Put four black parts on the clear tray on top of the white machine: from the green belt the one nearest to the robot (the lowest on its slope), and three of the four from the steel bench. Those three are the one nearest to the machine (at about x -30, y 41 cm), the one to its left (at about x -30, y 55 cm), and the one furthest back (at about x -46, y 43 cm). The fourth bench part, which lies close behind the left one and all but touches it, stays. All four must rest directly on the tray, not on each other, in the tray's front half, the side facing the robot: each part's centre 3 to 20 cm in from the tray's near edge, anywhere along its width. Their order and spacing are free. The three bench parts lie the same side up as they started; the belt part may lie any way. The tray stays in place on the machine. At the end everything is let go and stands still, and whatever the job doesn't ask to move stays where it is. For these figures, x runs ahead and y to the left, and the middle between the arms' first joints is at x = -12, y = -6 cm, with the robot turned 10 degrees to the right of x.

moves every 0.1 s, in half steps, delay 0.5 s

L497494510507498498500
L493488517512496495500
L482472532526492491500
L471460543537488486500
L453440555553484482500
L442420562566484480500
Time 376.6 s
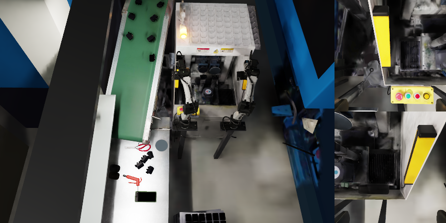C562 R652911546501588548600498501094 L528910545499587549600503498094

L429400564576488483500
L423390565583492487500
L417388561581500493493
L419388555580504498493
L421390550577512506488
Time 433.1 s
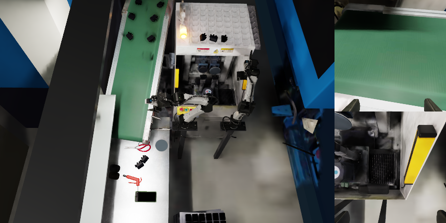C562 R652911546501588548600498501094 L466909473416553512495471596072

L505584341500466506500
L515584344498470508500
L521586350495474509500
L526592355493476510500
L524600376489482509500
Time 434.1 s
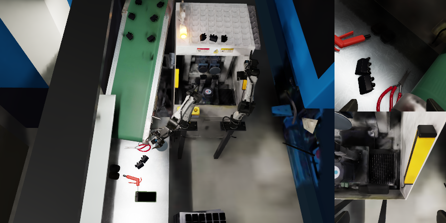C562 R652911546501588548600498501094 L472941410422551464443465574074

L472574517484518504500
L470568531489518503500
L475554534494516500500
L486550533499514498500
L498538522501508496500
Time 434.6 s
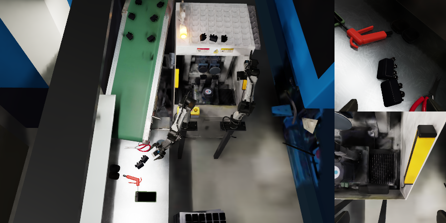C562 R652911546501588548600498501094 L472962400421547460442467575074

L503532518501506496500
L505534518503506497500
L505536518504506495500
L507538519506506493500
L507538519506504493500
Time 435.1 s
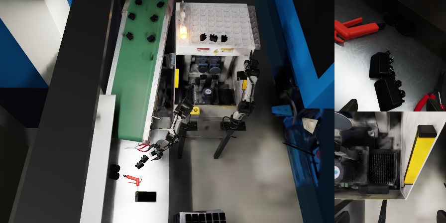C562 R652911546501588548600498501094 L468969404418545464449469580074

L508532517506504495500
L503520509
L499504504
hold
hold
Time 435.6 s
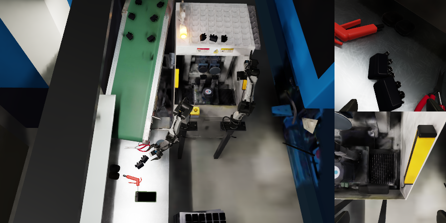C562 R652911546501588548600498501094 L468970405418545465449469581074

hold
hold
hold
L500500487498492499500
L500502477497484497500
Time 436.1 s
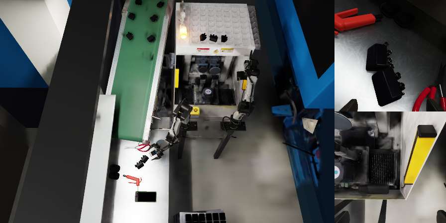C562 R652911546501588548600498501094 L468973406418546467450469581074

L494510463497472497500
L492520448497458495500
L485522444497450497500
L481514438496446501500
L471504443493446508500
L461500449492448512500
L464506460492456514500
L470512466494464513500
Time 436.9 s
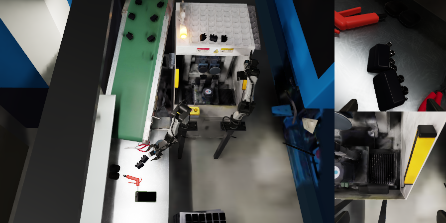C562 R652911546501588548600498501094 L466976405421548462444471578074

L485512466495470509500
L491512468498478506500
L502512473501482502500
L507512477502484499500
L508512481505486497500
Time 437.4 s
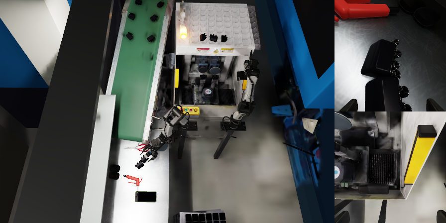C562 R652911546501588548600498501094 L458985405430549448431472566074

L508512481505486497500
L509514482505486497500
L509514482503486497500
L508514486503488497466
L511516491504490495466
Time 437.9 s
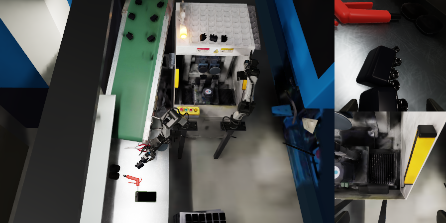C562 R652911546501588548600498501094 L456985403430545444429471564074

L511506499504494495482
L513500506504498495488
L524488518503500497488
L533476529503500497488
L537472532
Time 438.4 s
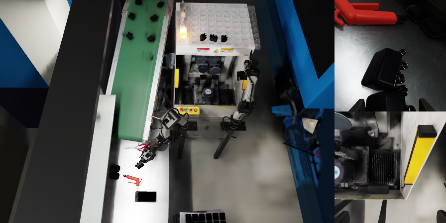C562 R652911546501588548600498501094 L456985401433545441426470560053

L529468527
L514468515
L508470509494502505490
L503470505494502507490
L501470504494502507490
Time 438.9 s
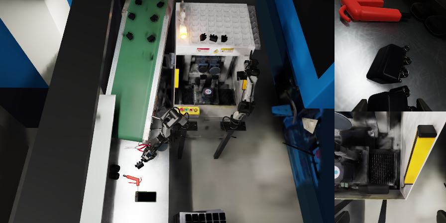C562 R652911546501588548600498501094 L460985403436549441424471558053

L501470504492502506490
L501468504491502508490
L498470501492502506490
L496476499494502507490
L494482498494502505490
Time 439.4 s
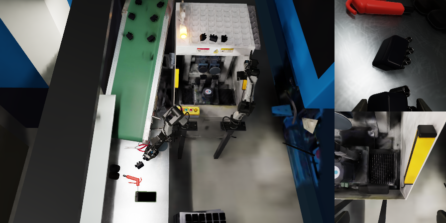C562 R652911546501588548600498501094 L462985405437551442424471558053

L494490498
L496494499
L498496501
hold
hold
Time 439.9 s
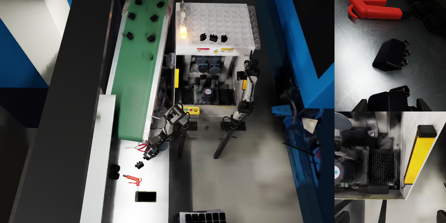C562 R652911546501588548600498501094 L462982405436548441424470558053

hold
hold
L507502498
L516502494502500501490
L543498481506492500490
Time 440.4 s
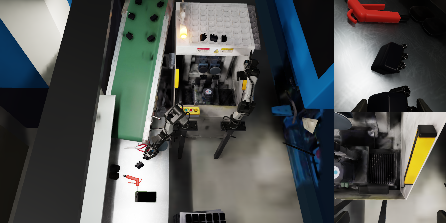C562 R652911546501588548600498501094 L462981405435547440425470558053

L565494471510488501490
L579470465510484501490
L581460472515484498490
L554438493514494496490
L531426509514500496490
L501420532514510494490
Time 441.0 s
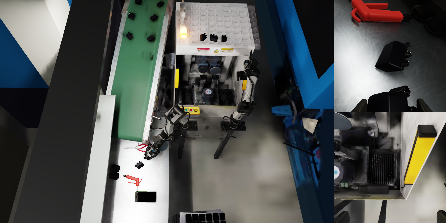C562 R652911546501588548600498501094 L467980403437546438423470556053

L484410539512514493490
L470402558510520495490
L462402579511526493490
L462406599511530493490
L466406609509532490490
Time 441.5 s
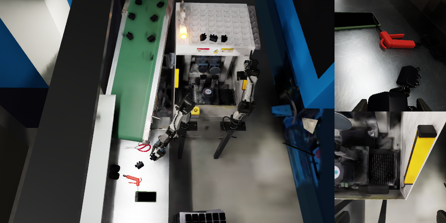C562 R652911546501588548600498501094 L477961399440542432420468550053

L470412623509536490490
L475414628507536490490
L480422638507540490490
L485426642505542489490
L493432644505544489490
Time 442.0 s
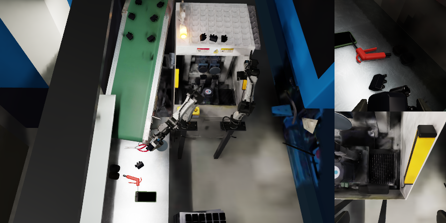C562 R652911546501588548600498501094 L469934413428537441431467564053

L499432644503544488490
L508436644501546490490
L514436642501546490490
L524438638500546492490
L529436636498548493490
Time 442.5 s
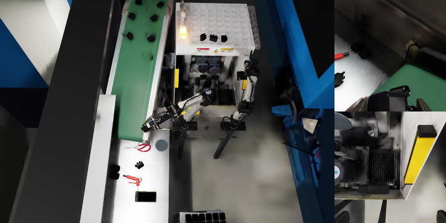C562 R652911546501588548600498501094 L461914443412534467456467583053

L534438633498548493490
L536438632497548495490
L541438631497548495490
L542442627497548495490
L545442624497548497490
